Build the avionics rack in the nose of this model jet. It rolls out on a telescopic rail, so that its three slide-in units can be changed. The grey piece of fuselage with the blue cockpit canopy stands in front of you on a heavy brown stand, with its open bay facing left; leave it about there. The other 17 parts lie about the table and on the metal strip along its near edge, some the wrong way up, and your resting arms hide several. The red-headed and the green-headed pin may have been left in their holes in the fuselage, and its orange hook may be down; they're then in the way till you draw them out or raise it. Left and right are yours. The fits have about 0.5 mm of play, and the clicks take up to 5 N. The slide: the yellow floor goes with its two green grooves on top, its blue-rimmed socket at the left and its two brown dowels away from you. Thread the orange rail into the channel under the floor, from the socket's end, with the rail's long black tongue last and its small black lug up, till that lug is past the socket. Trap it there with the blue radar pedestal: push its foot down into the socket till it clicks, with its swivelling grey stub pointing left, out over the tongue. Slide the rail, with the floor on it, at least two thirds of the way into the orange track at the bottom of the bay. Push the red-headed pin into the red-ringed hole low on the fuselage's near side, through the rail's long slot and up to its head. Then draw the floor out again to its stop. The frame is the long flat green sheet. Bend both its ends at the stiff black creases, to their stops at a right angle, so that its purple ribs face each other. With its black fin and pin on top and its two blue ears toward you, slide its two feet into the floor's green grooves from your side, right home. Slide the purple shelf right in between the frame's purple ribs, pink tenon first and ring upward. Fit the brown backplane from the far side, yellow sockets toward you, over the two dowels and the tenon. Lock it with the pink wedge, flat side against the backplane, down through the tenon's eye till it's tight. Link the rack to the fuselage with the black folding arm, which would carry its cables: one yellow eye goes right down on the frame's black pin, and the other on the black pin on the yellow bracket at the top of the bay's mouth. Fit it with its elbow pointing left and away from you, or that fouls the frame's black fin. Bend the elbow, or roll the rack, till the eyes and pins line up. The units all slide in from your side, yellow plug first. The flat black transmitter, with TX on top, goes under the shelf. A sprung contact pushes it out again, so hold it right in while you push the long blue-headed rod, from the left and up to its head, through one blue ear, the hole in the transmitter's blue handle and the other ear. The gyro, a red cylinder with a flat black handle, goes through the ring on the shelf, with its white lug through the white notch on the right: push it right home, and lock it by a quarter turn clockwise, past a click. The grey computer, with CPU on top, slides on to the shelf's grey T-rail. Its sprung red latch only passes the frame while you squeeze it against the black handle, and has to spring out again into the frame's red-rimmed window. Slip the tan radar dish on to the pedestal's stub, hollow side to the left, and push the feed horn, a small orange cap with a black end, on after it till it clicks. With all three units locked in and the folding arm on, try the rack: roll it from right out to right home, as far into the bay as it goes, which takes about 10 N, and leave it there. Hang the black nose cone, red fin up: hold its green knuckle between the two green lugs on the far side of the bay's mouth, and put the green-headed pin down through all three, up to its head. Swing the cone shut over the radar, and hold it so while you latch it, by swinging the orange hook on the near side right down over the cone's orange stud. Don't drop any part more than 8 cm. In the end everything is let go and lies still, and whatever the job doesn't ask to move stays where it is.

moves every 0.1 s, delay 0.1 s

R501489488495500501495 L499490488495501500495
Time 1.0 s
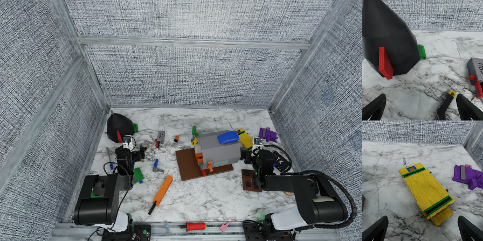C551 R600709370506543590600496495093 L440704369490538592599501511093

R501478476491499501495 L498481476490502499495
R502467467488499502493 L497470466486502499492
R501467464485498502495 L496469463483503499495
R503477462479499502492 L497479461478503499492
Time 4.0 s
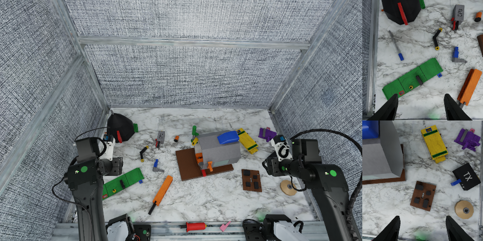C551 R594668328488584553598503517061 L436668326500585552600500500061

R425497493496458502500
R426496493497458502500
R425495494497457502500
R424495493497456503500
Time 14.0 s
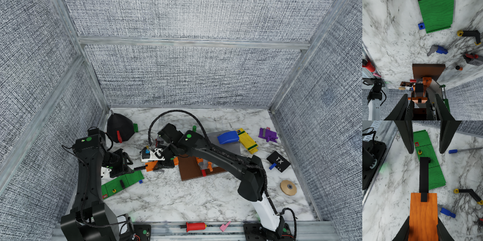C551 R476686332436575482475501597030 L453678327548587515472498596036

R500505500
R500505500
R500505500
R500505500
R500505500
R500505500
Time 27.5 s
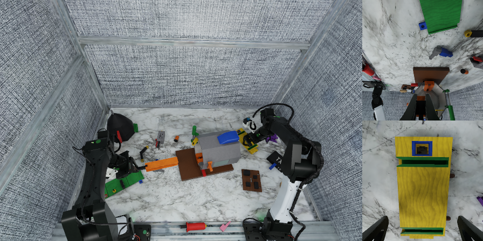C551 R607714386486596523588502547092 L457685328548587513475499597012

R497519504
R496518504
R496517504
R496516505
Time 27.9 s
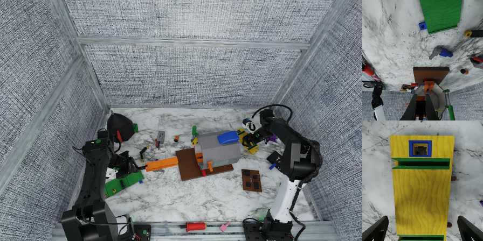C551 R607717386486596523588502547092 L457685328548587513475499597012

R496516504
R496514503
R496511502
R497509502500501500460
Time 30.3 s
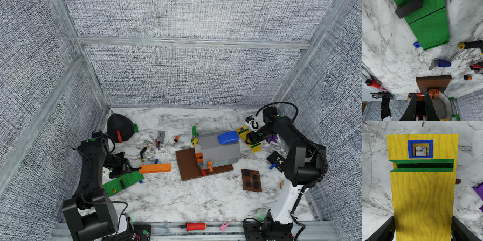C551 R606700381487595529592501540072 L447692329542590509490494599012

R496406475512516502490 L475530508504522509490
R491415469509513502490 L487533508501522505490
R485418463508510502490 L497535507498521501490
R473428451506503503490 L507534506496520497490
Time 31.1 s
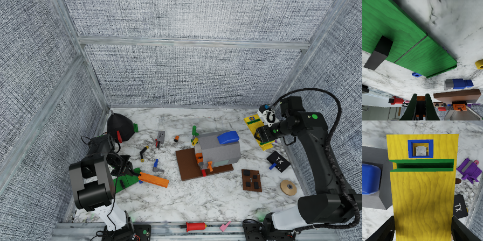C551 R592659355484590541593500537072 L448712333546587486528501596012

R445496431494477504490 L506506506500506497490
R445497432494475504490 L501499504502502499490
R446496433495475504490 L500497503
R446498434495476504490 L500497501
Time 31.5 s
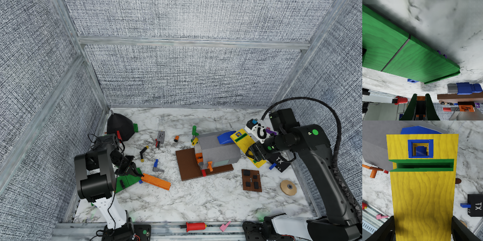C551 R575659333472592528579505561072 L450714334548586483532500595012

R446500435495477504490 L500497501
R444512444495480503490 L499497501
R443522452496482502490 L500498500
R443536471498487500490 L500498499
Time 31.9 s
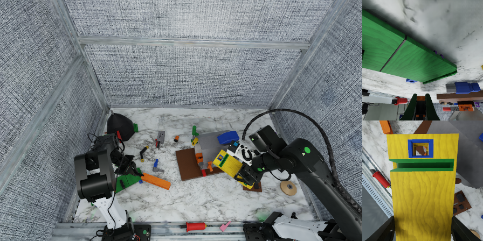C551 R559662313466593513559510580072 L450714335548586484533499595012

R442543489502491500490 L501499498
R441550506505494500490 L500499498
R440555515507495501490 L500499498
R439555519508495502490
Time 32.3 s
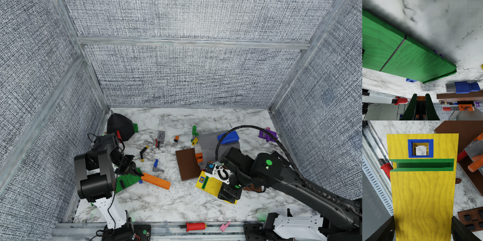C551 R545680304473596503545511588072 L450714335548586484533500595012

R437554520509495503490
R435553519509494503490
R435555518508493503490
R452534515507496504490
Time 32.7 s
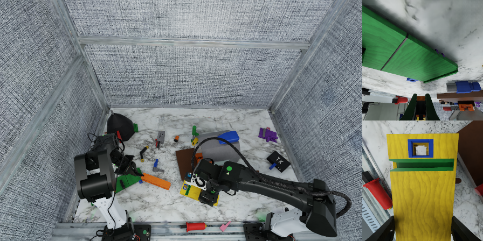C551 R530701306479598502538507592072 L450714334548586483533500595012

R469512511507498506490
R482493509507500507490
R487489506506500507490
R490490504504500505490
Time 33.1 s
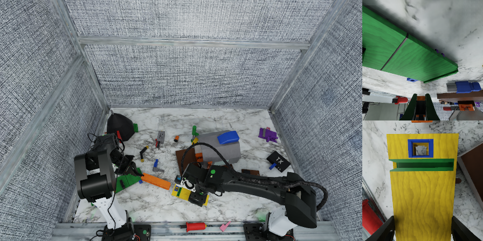C551 R522710309478598504536504593072 L450714334548586483533500595012

R492490503504500504490
R493491502503500504490
R495491502502500503490
R496493502501500503490
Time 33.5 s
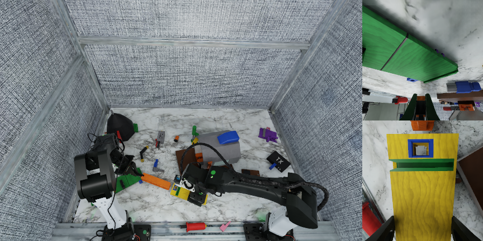C551 R521709309476597506535503594072 L450714334548586483533500595012

R498497501
R498498501
R499499501
hold
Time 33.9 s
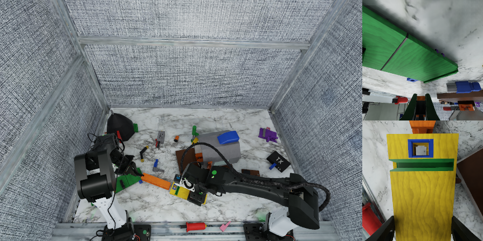C551 R520708309474596507535503594072 L450714334548586483533500595012

hold
L502501498
L504502496499499500490
L505504494
L506505493498498500490
L505505495
L503504499
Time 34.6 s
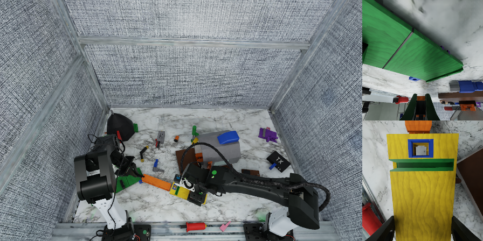C551 R520708309474596507535503594072 L451714333548586483533501595012

L502504500
L502504500
L502503500
L501501500
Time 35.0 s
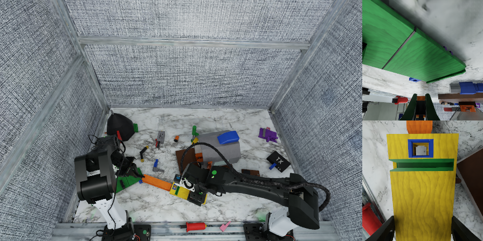C551 R520708309474596507535503594072 L451714333548586483531501595012

hold
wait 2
L502500499
L504500498
L506500498
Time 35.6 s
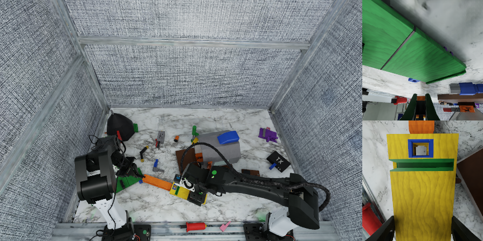C551 R520708309474596507535503594072 L451715333548586483531501595012

L507500498
L507500499
L507501499
L507500499
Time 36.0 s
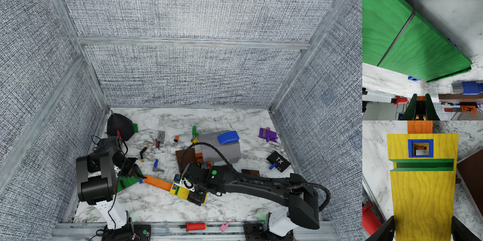C551 R520708309474596507535503594072 L454715332548586483531501595012

L508500498
L505500499
L506500499
L506500498
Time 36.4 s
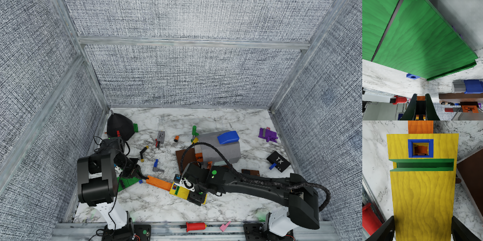C551 R520708309474596507535503594072 L456715331548586483531501595012

L506500498
L507500499
L507500498
L507500498
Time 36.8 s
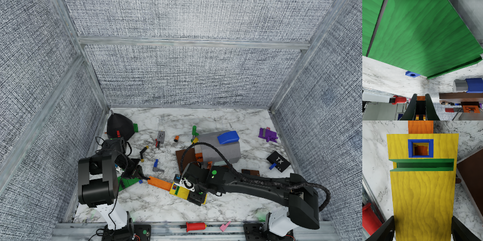C551 R520708309474596507535503594072 L458715330548586483531501595012

L507500499
L507500498
L506500499
L507500499
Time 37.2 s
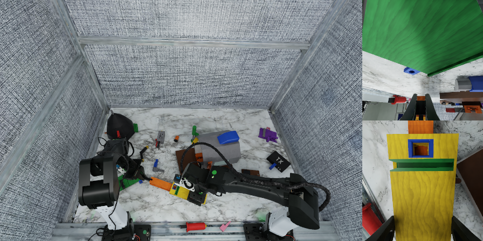C551 R520708309474596507535503594072 L460714329548586483531501595012

L507500498
L507500498
L504500499
hold
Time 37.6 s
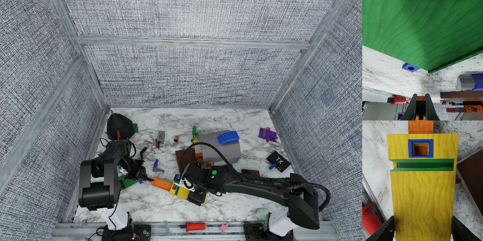C551 R520708309474596507535503594072 L463714329548586483531501595012

hold
hold
R500500500500500500508 L502501500500500500508
L503501500
